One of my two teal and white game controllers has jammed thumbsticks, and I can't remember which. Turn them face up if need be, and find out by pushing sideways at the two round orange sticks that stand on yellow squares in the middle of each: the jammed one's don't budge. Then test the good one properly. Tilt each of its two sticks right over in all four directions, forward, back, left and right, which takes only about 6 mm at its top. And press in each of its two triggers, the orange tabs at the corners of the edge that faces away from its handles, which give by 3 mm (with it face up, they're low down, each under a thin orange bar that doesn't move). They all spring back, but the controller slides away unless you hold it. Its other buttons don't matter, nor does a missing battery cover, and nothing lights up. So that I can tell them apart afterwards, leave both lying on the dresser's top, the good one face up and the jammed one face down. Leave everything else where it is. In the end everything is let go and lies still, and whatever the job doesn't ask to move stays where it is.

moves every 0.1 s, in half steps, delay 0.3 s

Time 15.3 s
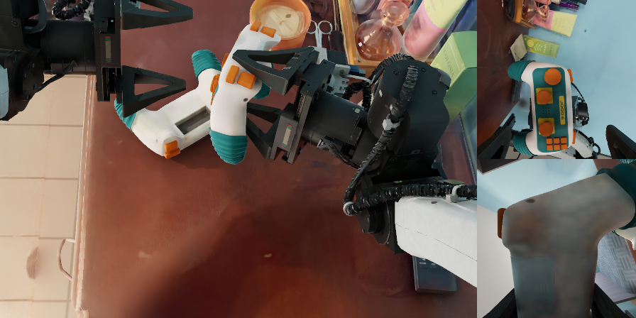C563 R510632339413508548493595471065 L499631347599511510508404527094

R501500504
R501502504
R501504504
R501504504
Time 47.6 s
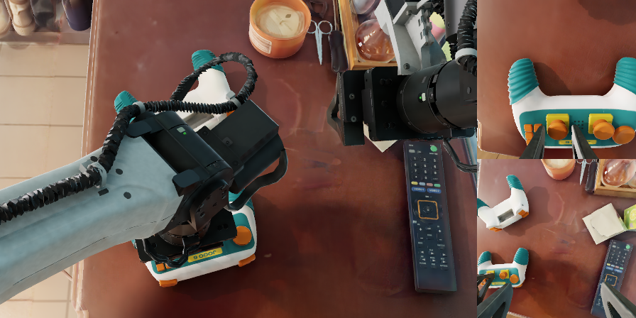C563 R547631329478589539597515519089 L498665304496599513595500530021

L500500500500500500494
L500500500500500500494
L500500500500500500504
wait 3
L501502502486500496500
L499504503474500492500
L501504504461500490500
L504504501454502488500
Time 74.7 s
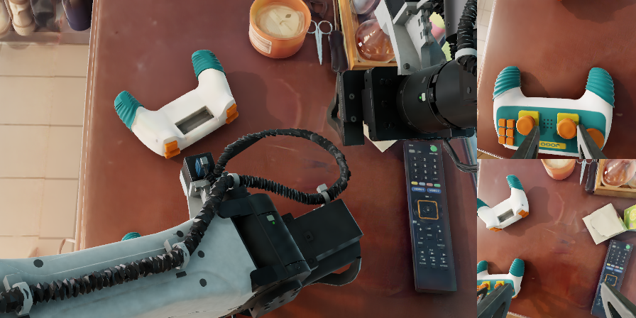C563 R547631329478589539597515519090 L504662298479592533594510532037

L529442512474546479540
L531456511484588490540
L531468511491622499533
L533470517496636499513
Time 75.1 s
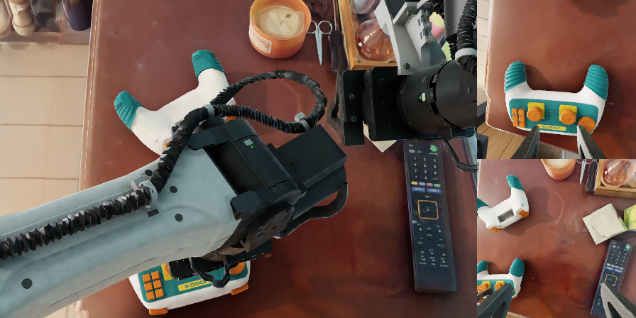C563 R547631329478589539597515519090 L503656300487598513595509529056

L535470522497644499507
L536468526499646498500
L536468528499648498500
L536468528501650497500
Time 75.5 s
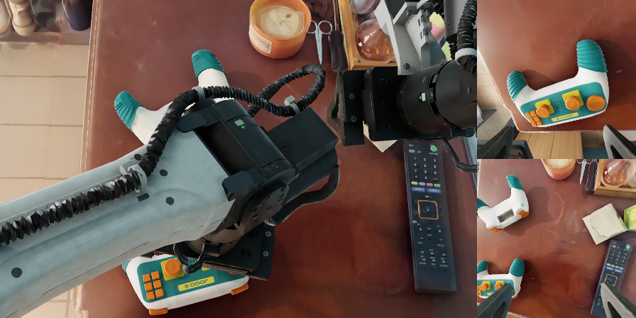C563 R547631329478589539597515519090 L502656298487599508591515462089

L537468530501650497500
L537468530501650497500
L527474525508604479500
L516478518510558461500
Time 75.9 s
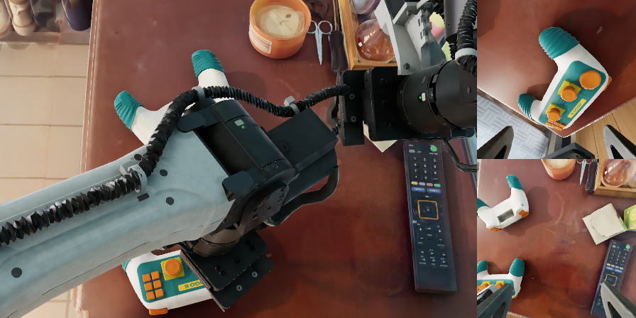C563 R547631329478589539597515519090 L502656298487599508552514416089

L507482515511520444500
L514476518516502432500
L531472524519496429500
L540472527520496432500
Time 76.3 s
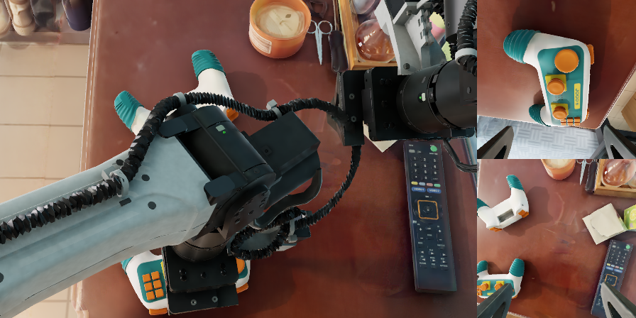C563 R547631329478589539597515519090 L497658295492600504518506402089

L547470533520496439500
L552466538521498449500
L551462540522498453500
L547462540523498455500
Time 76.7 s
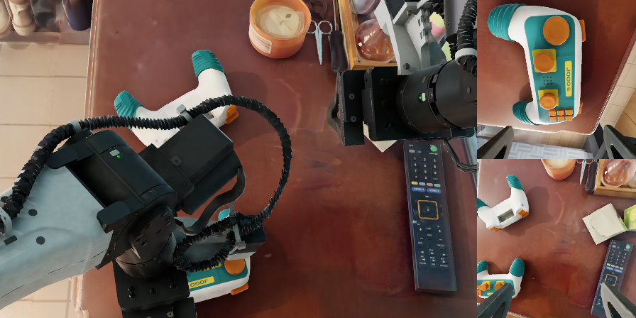C563 R547631329478589539597515519090 L492660291511599502525500403089

L537462536522496453500
L535462537522496453500
L540460538523498455500
L545456542525500460500
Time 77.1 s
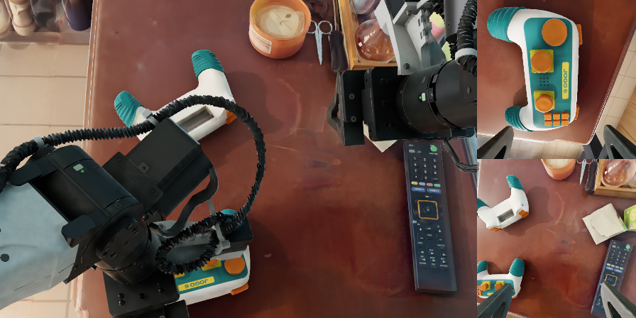C563 R547631329478589539597515519090 L491661290520598502528496404089

L548454545525502467500
L546454546526504470500
L545454547525502473500
L543456547525502473500
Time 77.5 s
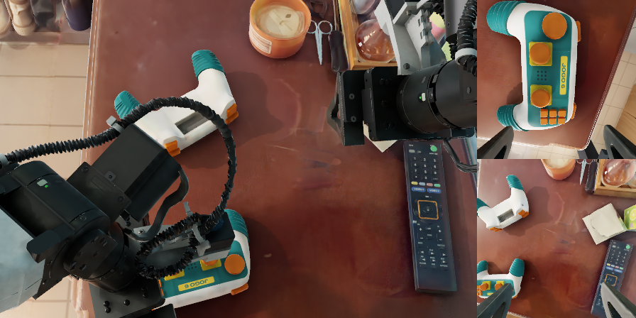C563 R547631329478589539597515519090 L491662289527596502531494405089

L540458544524502476500
L534466539521502481500
L527474531517502486500
L521480525511502490500
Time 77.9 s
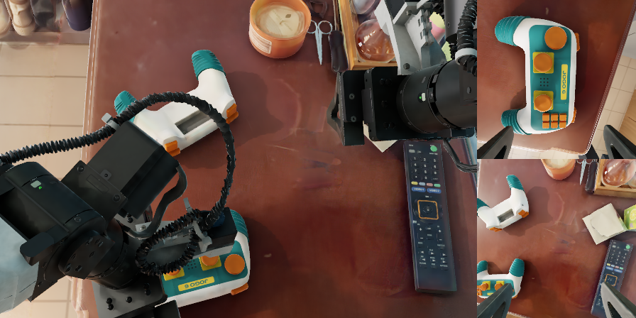C563 R547631329478589539597515519090 L493660291533594506530495405089

L514484518508500493500
L508490512505500496500
L502496506
hold
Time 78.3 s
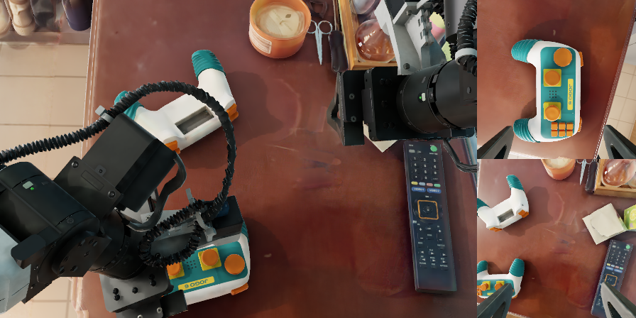C563 R547631329478589539597515519090 L496657294538592511529499404089

hold
hold
hold
L499502496
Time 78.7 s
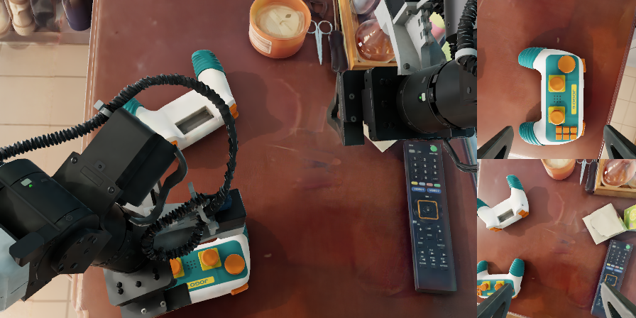C563 R547631329478589539597515519090 L496656295539591512529501404089

L497502497
L497502497
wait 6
L510528497
L517550494
L522558495
L522570495
L521562501
L519556506
L513544506
L510542505
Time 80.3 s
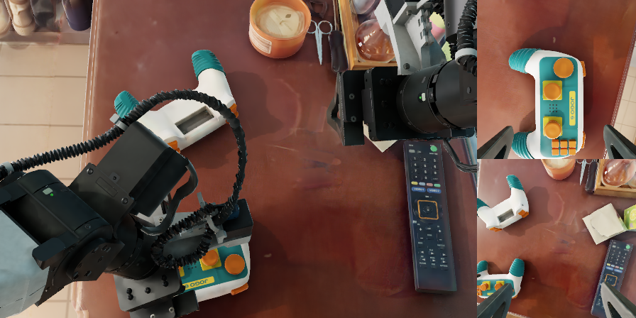C563 R547631329478589539597515519090 L499663295539591511528499404089

L509540501
L506544500
L506544498500498506500
L504542499502498506500
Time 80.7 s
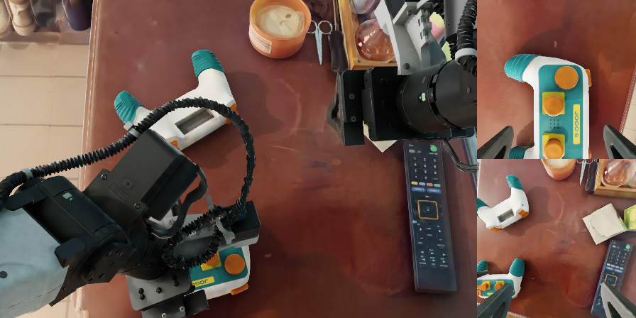C563 R547631329478589539597515519090 L501666296541591512528500404089

L504542499502498506500
L501540497502498506500
L499534498500498506500
L496530495500498506500
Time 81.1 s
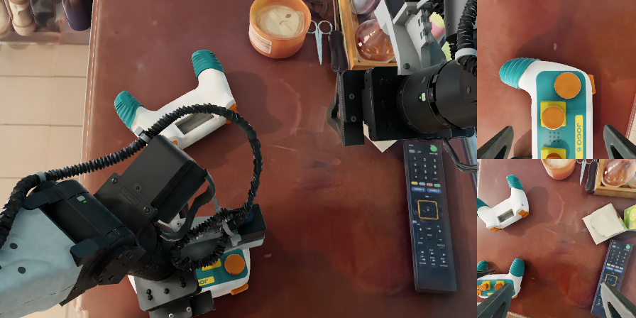C563 R547631329478589539597515519090 L503669296541591512528500404089

L496528495499496504500
L496526495499496504500
L494526494500496506500
L494524494500498506500
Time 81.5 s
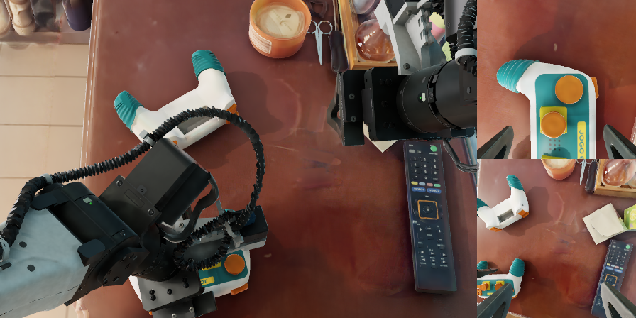C563 R547631329478589539597515519090 L503670297541591512528500404089

L497514497
L498506501
hold
hold
